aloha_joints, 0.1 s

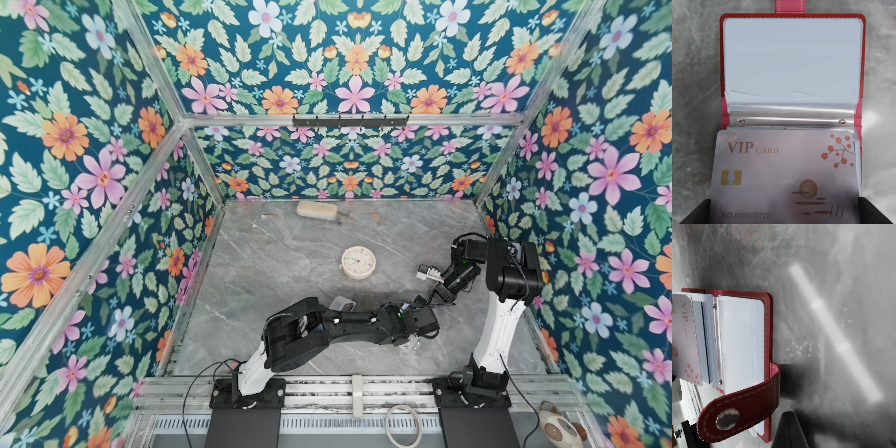R joints -10 125 72 -73 -34 -66, 252 -257 12, -40 63 -67, 53 -44 -73, 0. L joints -75 120 85 -36 -13 -31, 156 -132 47, 29 -25 -92, -67 -74 -2, 84. Camera -110 62 911, 62 0 -78, 0 -100 0
[-1.307, 2.089, 1.486, -0.634, -0.223, -0.533, 0.89, -0.167, 2.183, 1.257, -1.267, -0.587, -1.153, 0.00]

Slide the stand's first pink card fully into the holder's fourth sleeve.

[-1.306, 2.088, 1.489, -0.623, -0.224, -0.533, 0.68, -0.160, 2.208, 1.228, -1.309, -0.580, -1.152, 0.00]
